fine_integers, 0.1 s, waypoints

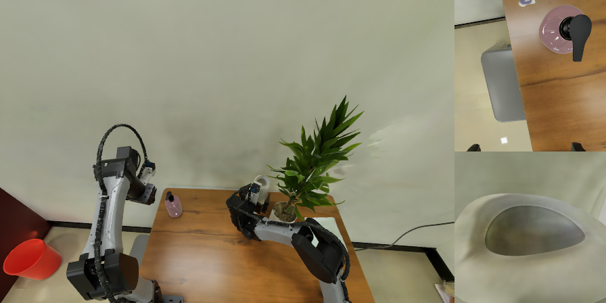R 417 -68 149, 86 -50 -9, -50 -87 3, 93. L 292 379 242, 19 0 -98, -14 -99 -3, 57. Camera -57 74 890, 69 1 -72, 5 -100 3
41674,-6810,14942,20157,-5107,18309,9275,29223,37859,24201,-30991,2284,-3038,5732

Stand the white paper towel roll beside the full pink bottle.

41663,-6815,15274,20252,-5256,18334,8368,29047,37414,26163,-31260,1934,-4500,5824
